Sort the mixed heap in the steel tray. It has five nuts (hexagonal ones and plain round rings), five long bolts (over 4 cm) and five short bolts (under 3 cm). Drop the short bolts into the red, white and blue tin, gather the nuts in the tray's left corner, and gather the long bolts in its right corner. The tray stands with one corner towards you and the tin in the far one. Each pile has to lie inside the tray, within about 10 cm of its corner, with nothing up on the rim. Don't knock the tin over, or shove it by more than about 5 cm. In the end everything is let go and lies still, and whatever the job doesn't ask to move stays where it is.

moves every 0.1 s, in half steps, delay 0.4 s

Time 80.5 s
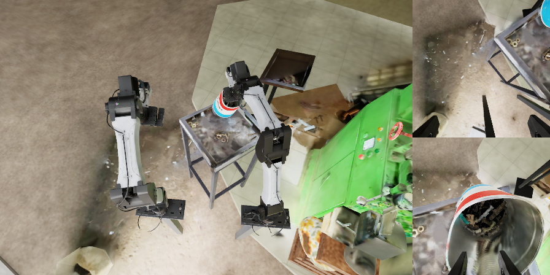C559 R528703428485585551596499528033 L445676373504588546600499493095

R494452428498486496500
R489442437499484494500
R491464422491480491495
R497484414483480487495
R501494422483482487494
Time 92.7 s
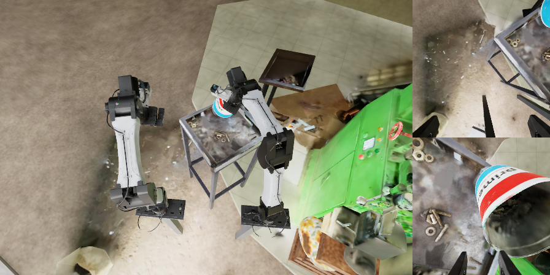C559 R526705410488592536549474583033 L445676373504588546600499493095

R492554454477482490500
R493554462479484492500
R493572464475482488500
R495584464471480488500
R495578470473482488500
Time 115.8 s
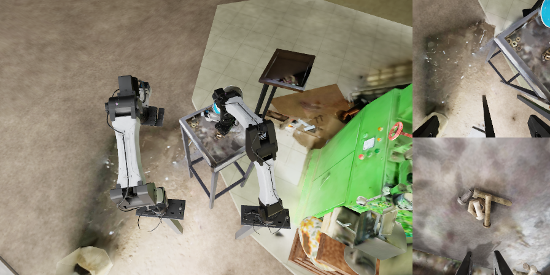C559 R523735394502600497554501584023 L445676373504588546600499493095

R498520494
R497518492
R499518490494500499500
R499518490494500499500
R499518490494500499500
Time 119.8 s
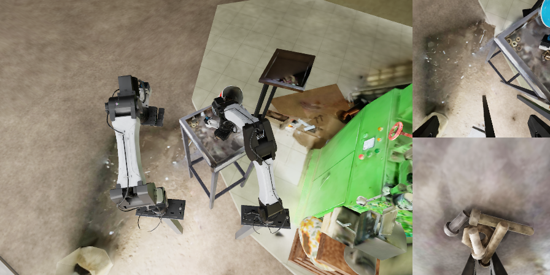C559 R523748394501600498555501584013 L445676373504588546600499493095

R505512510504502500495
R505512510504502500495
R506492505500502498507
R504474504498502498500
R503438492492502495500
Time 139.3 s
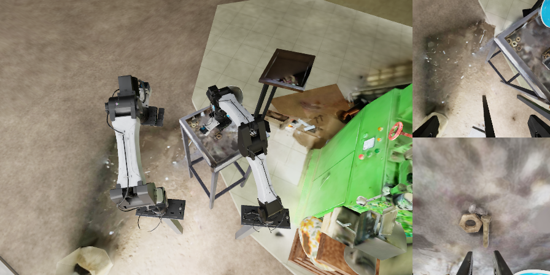C559 R517739402502600496438504579022 L445676373504588546600499493095

R502496498
R500494498
R502494498
R502502506502502502500
R505512514504502502500
R508518519506502503500
R512520521506504503500
R511526517504504502500
R507530513
R503528510
R502526506
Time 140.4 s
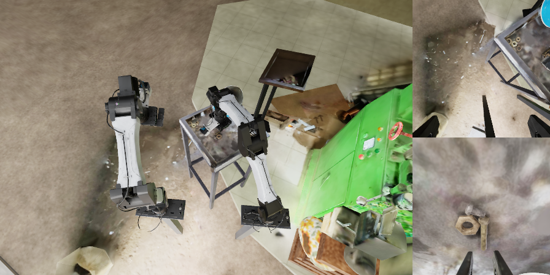C559 R518742403502600498439503579022 L445676373504588546600499493095

R502524506
R504524504
R504524500
R506524499
R504518500500500500495
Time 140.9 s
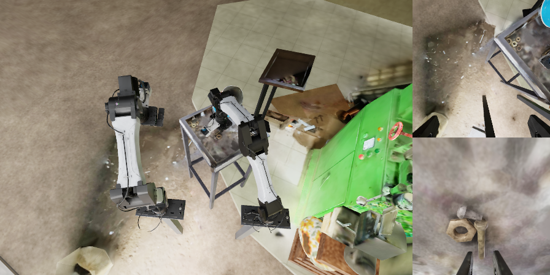C559 R518746404501600499439501579022 L445676373504588546600499493095

R504512502500500500495
R504508502500500500494
R504508500500500500494
R504508502500500500494
R504508500500500500495
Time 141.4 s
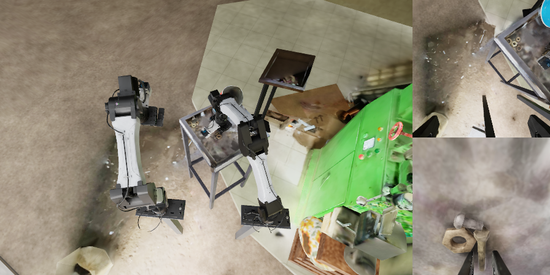C559 R518749404501600499439501579019 L445676373504588546600499493095

R506508499500500500495
R504508500500500500495
R504508500500500500495
R504508500500500500495
R504508500500500500495
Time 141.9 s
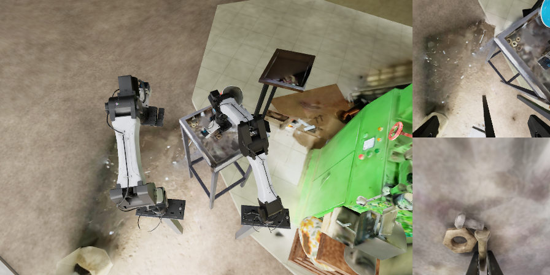C559 R518749404501600499439501579007 L445676373504588546600499493095

R504508500500500500507
R504492498498500500500
R502476496496500498500
R499440490
R495404484494500497500
R495420482494500497500
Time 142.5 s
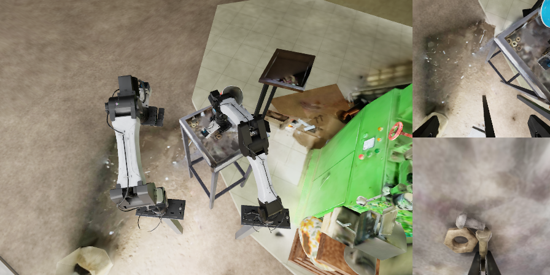C559 R519749404501600499439501579006 L445676373504588546600499493095

R500448480492500497500
R506486471490500495500
R502494476492500497500
R499494486494500499500
R499494486
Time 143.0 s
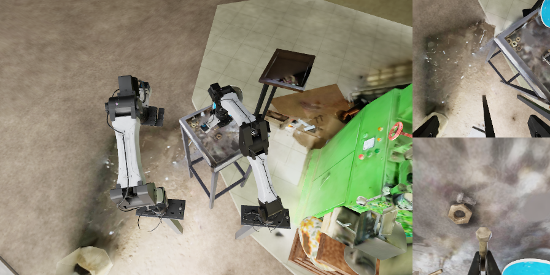C559 R518737405500600500439500579006 L445676373504588546600499493095

R499494488
R497494490
R497494490
R497494490
R497494490
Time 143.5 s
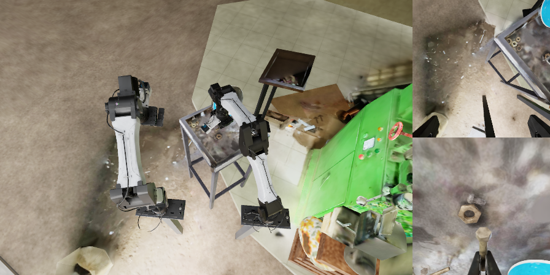C559 R519737403502600498439503579006 L445676373504588546600499493095

R497494490
R497494490
R495494492
R496494494
R494494499
R494494502
R494494502
R494494502
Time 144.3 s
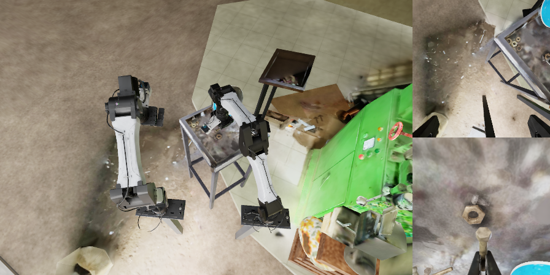C559 R519737402502600496439505579006 L445676373504588546600499493095

R494498502
R494498502
R494498502
R494498502
R494498502
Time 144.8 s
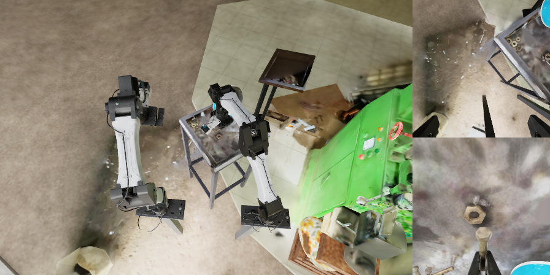C559 R519737402502600496439505579006 L445676373504588546600499493095

R496498500
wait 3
R508496477502510500500
R516494456502518500500
R537486441504528500500
R546464454514534505500
R546456470519534506500
R559466487519534506500
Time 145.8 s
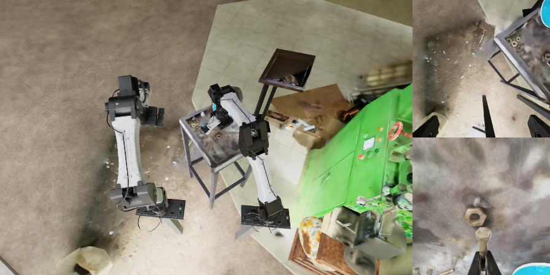C559 R521740397504600491442510581006 L445676373504588546600499493095

R574482498516538505500
R580492499512536503500
R583496507512536503500
R582494517514534503500
R578494522514532503500
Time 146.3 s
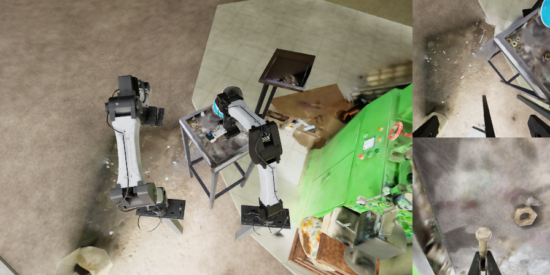C559 R529736387503600492456508589006 L445676373504588546600499493095

R579500530514532503500
R579504535514532503500
R573506536512530501500
R570514542512530501500
R562524545508530501500
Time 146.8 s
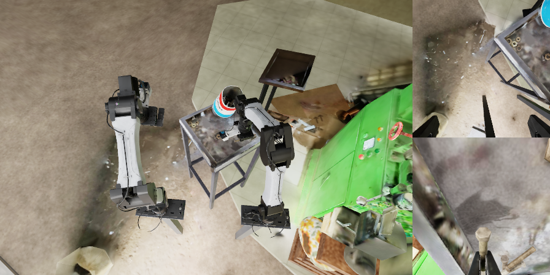C559 R547739387502600493479507598006 L445676373504588546600499493095

R548530546506526499500
R536528545506522499500
R521514538508514499500
R515504531510510499500
R512498525508508499514
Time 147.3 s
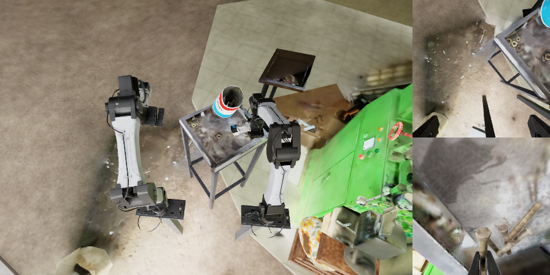C559 R560742393500600496498504600006 L445676373504588546600499493095

R512498519508506499511
R513498517506504499506
R513500515506504499500
R513500513506504499500
R511500513506504499500
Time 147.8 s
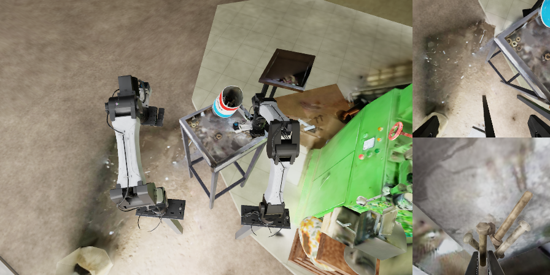C559 R561745396500600497503503600014 L445676373504588546600499493095

R501482514504508500500
R493464515502512498500
R479440516502516496500
R469428511498520496500
R458456500494520495500
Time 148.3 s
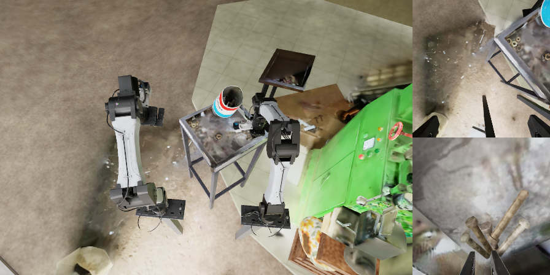C559 R561744396500600497504503600017 L445676373504588546600499493095

R461488493491520493500
R471514488489518493500
R483518493491516493500
R498514502498512494500
R506510505503508494500
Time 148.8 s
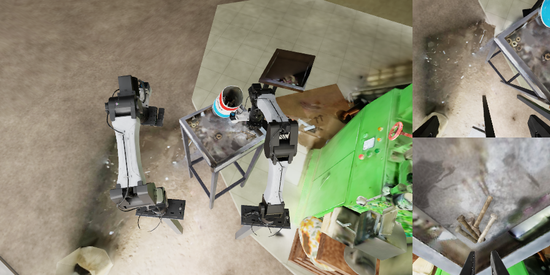C559 R555733401500600501513499599017 L445676373504588546600499493095

R511512507504504496500
R511518507504502496500
R510524505504502496500
R510526505504502496500
R510520505504500496500
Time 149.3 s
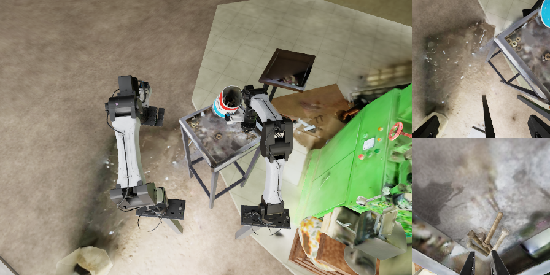C559 R550737399501600495520504598017 L445676373504588546600499493095

R509514509506500496500
R509510509506500496500
R510508505504500496500
R510508505
R510506505
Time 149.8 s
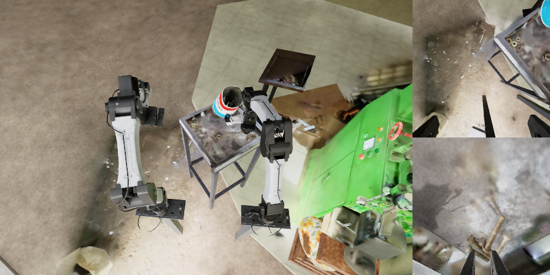C559 R550739399501600496520504598017 L445676373504588546600499493095

R510506503
R510506503
R510506505
R510506505
R510506505
R510506505
R510506505
R508506503
R506506501
R504504502
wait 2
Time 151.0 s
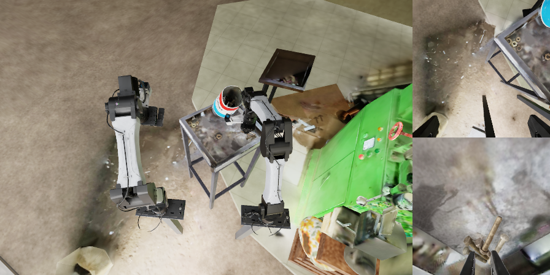C559 R551739399502600497520503598017 L445676373504588546600499493095

hold
R497508510506508499504
R492514519510514501500
R490518525512520503500
R488516529514524503500
R490524523512518503500
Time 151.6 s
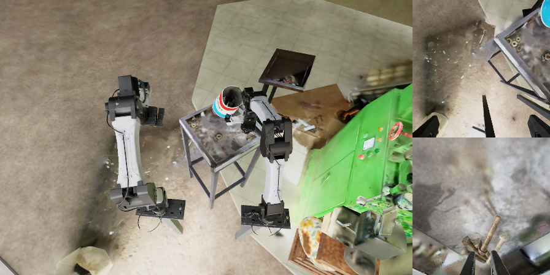C559 R551740400503600497520502598018 L445676373504588546600499493095

R491532515510512503500
R493532509508506501500
R493522509506504501500
R493514513508502501500
R495512510506502501500
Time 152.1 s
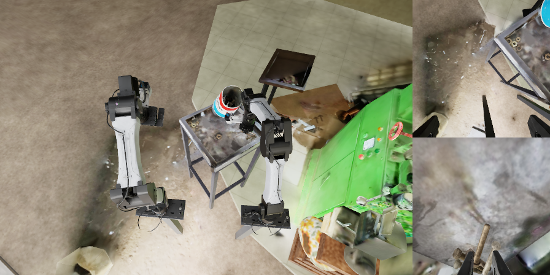C559 R551744402502600503531497595021 L445676373504588546600499493095

R494516504
R496514502
R496510502504500502495
R496510502502500502495
R496510504502500502494
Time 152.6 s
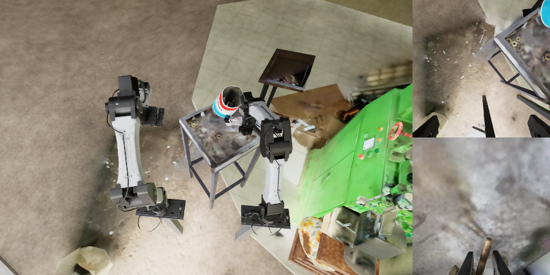C559 R550748402502600505532495595021 L445676373504588546600499493095

R497510506504502500494
R497510508504502500494
R497510508504502500495
R499510510504502502495
R499510512506502501495
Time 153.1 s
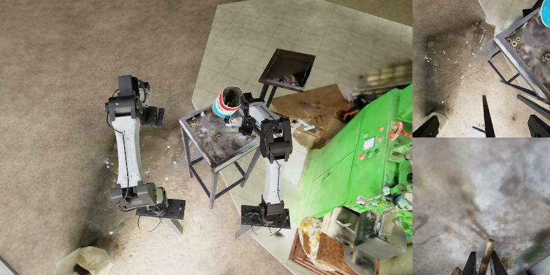C559 R550748402502600504532495595014 L445676373504588546600499493095

R499510512504502500495
R497510510504500500495
R497510510504502500495
R501490508504502500507
R502472506
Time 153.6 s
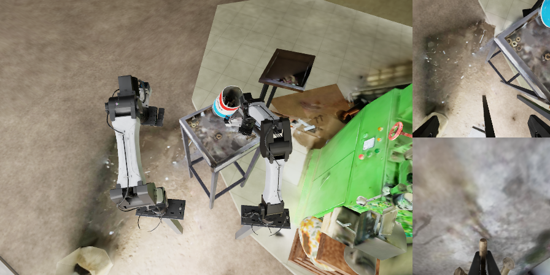C559 R550748401502600504532496595006 L445676373504588546600499493095

R511438491
R520402478
R515404483506500501500
R511420493510500501500
R508450501508500501500
R506470503
R506474503
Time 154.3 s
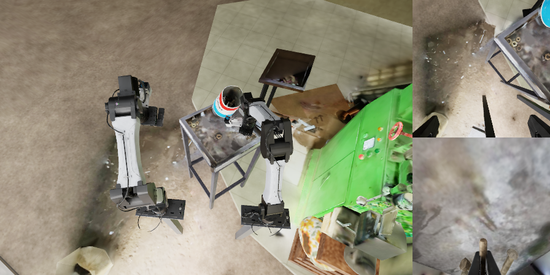C559 R551743399502600503532496595006 L445676373504588546600499493095

R506472505
R506472505
R507474507
R507472507
R507472507506500501500
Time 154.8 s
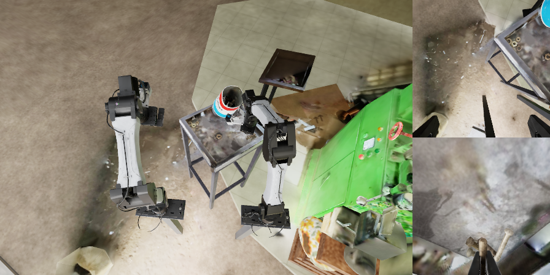C559 R551740398502600504532496595006 L445676373504588546600499493095

R505472508506500501500
R505472508506500501500
R505474508506500501500
R505474508506500501500
R525480508504496502500
R543486508500492500500
R549504506496488502500
R543522504494484502500
R526530504494484502500
R512532505494486504500
R506522505496488504500
R504514504498492504500
R502504504500496504514
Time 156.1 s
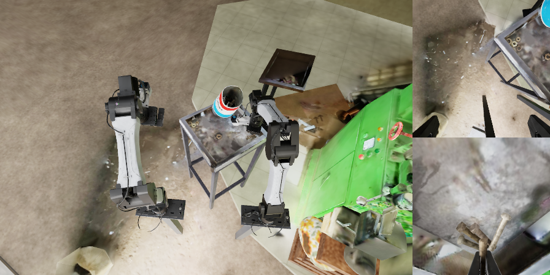C559 R559741398502600501529498596006 L445676373504588546600499493095

R500500504502498504511
R500500504502498504506
hold
hold
hold
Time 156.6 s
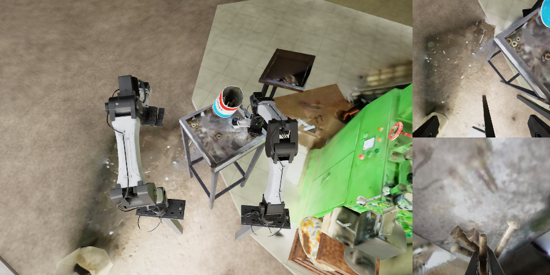C559 R560745398502600499524500597018 L445676373504588546600499493095

R485476489498492504500
R468454477498484504500
R445442466498478504500
R425430464500472504500
R413428463500470504500
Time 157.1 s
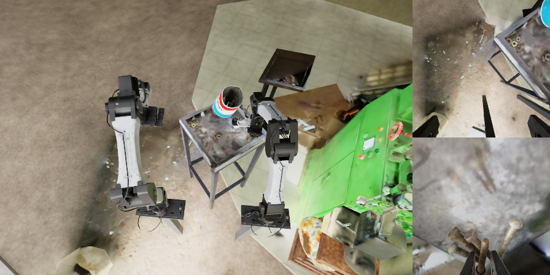C559 R560746399502600500523500597017 L445676373504588546600499493095

R409440468498470504524
R409452473498472502524
R408454484500474502514
R405462492500474502500
R405474498498474502500
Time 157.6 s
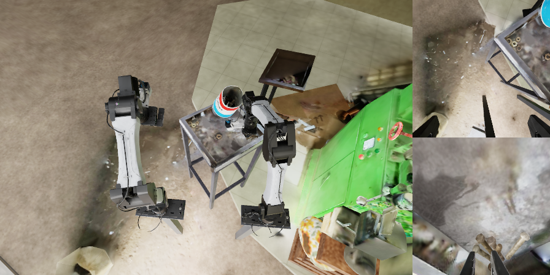C559 R548739393502600497507503600028 L445676373504588546600499493095

R408490500496476500500
R439500495494484501500
R448502498494484501500
R452498506494484501500
R449498516496484500500
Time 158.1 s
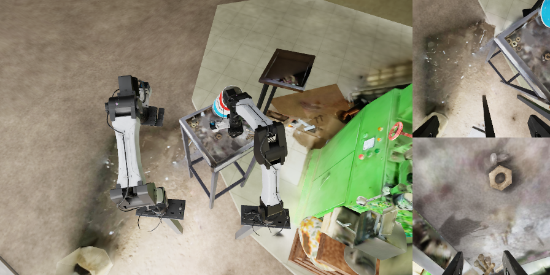C559 R530734393502600500488501599041 L445676373504588546600499493095

R451502510496484500500
R458502500494486501500
R471496494496490500500
R484500495496494500500
R490504495
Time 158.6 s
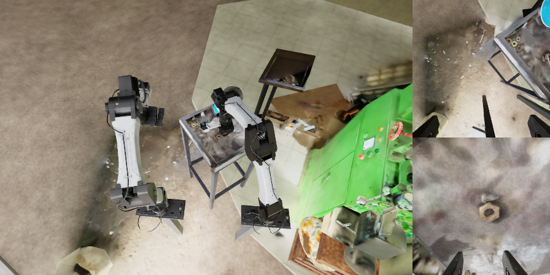C559 R520736396502600498479502598041 L445676373504588546600499493095

R490510495
R490514495
R490516495
R490520495
R490516495
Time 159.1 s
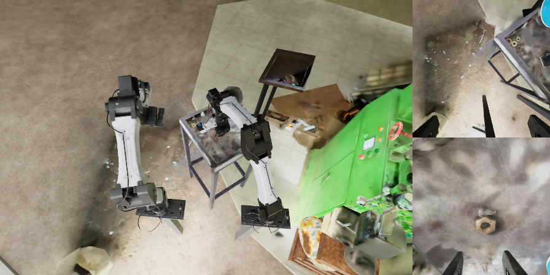C559 R518738396503600497476504597041 L445676373504588546600499493095

R490510497
R490506497
R490506495
R491506493
R491506493
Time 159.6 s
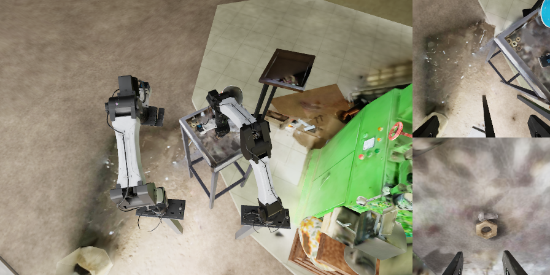C559 R518740396503600497476504597041 L445676373504588546600499493095

R491506493
R490504495
R490504495
R490504495
R492504495
R490504495
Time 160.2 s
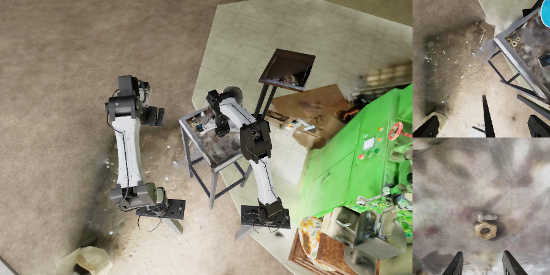C559 R518740396503600497476504597041 L445676373504588546600499493095

R492504495
R486516501502496502500
R483530507506496503500
R482542505506496503500
R484544503506496503500
R484532505506496503500
R486522505506498503500
R486514505506498501500
R488514503
R488512501
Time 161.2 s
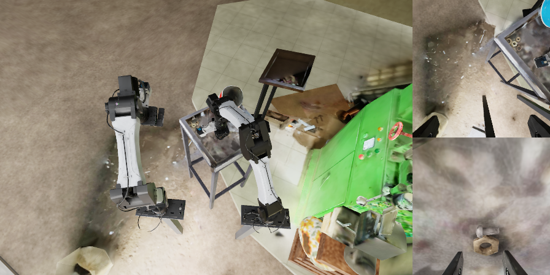C559 R517747396502600498475502597041 L445676373504588546600499493095

R492516497
R492516497502498500495
R492516497502498500495
R492516497500498500494
R490516499502498500494
R490516499502498500494
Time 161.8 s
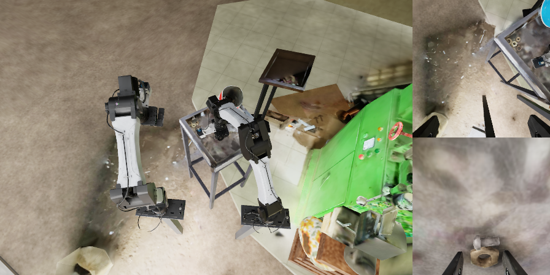C559 R517748396502600500475501597041 L445676373504588546600499493095

R490516501502498500494
R492516501502498500494
R492516501502498500494
R492516501502498500494
R492516501502498500494
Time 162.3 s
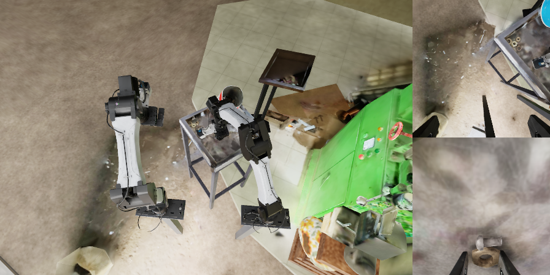C559 R517748396502600500475501597031 L445676373504588546600499493095

R492516501502498500495
R492516501502498500495
R494494501500498500507
R496474500498500498500
R494438497496500496500
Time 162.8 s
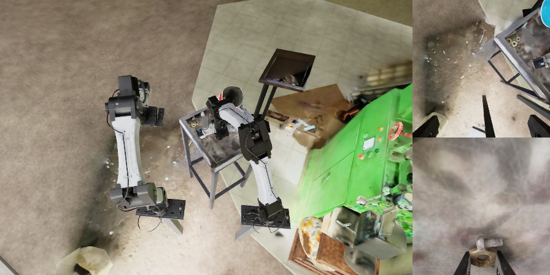C559 R517748396502600500475501597026 L445676373504588546600499493095

R492406495494500497500
R493422491494500497500
R498456480492500495500
R504490472489500493500
R500496478492500495500
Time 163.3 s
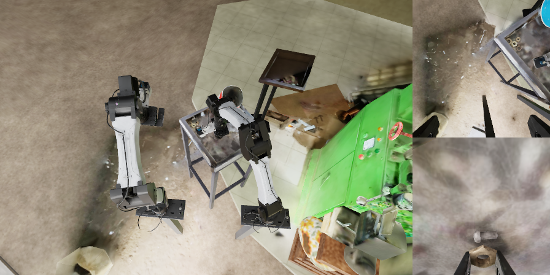C559 R516744397501600500475500597026 L445676373504588546600499493095

R497496486
R497496490
R495496492
R495496492
R495496492
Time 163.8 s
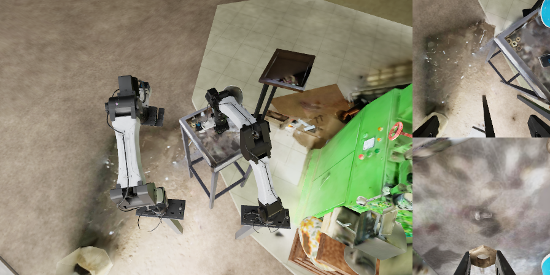C559 R516737396502600498475502597026 L445676373504588546600499493095

R495496492
R495496492
R495496492
R495496492
R496496494
R496496498
R498496502
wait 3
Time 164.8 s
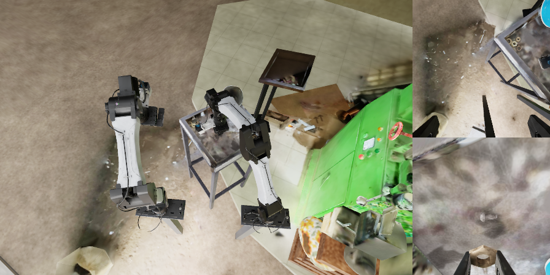C559 R516737395503600497475504597026 L445676373504588546600499493095

R475500518507500507500
R453500532511500515500
R429500544516500523500
R412502550517498531500
R406502552517500535500
R404506554517500537500
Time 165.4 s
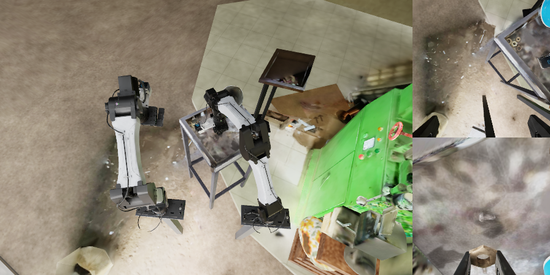C559 R515736396503600498475503597026 L445676373504588546600499493095

R402508556517500539500
R402510556517500539500
R402516556517500539500
R404520556517500541500
R418522549515500537500
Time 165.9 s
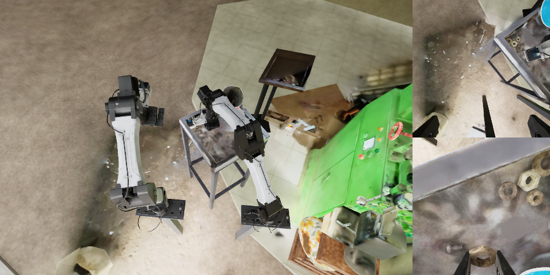C559 R500738404487599507475490596026 L445676373504588546600499493095

R431518544515500533500
R449508534512500525500
R458504526510498521500
R469504515507498515514
R477504510505498512511
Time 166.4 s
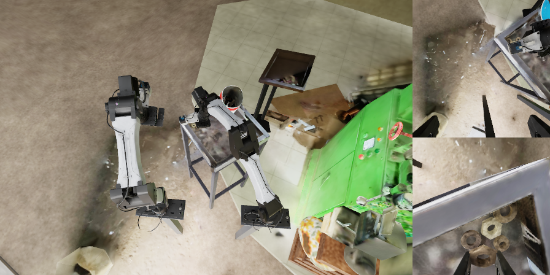C559 R487744412471595514478480595026 L445676373504588546600499493095

R480504506503498510506
R484502503501498508500
R486504503501498508500
R486502503501498508500
R505480492498500500500
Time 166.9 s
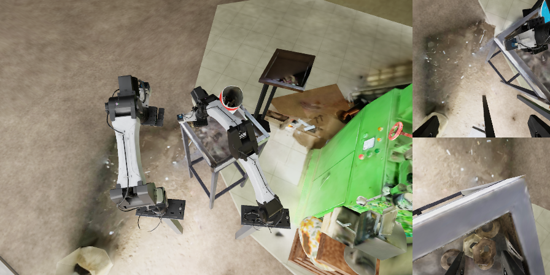C559 R484745415467593517480475595037 L445676373504588546600499493095

R526458480493502493500
R547444466491502483500
R561426463490504479500
R567418462492504477500
R575418458494504476500
R581424455494504474500
